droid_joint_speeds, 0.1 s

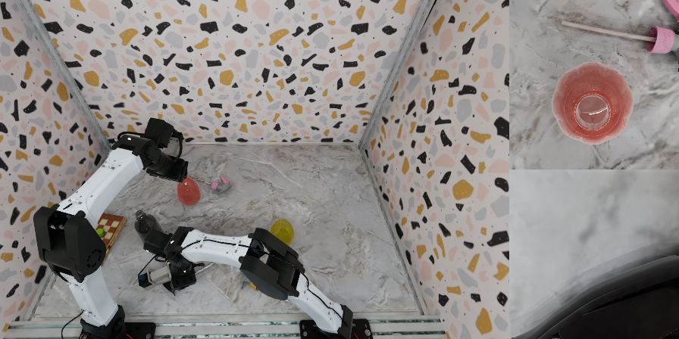R joints 69 132 104 -54 -11 -42, 145 154 15, -11 22 -97, 93 38 -2, 37. L joints -16 107 102 -59 0 0, 431 176 195, 43 -12 -90, -28 -96 0, 60. Camera -129 -60 874, 65 -2 -76, -2 -100 1

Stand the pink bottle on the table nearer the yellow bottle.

[0.00, 0.00, 0.00, 0.00, 0.00, 0.00, 0.51, 0.05, 0.12, -0.16, 0.42, 0.03, -0.02, 0.35]
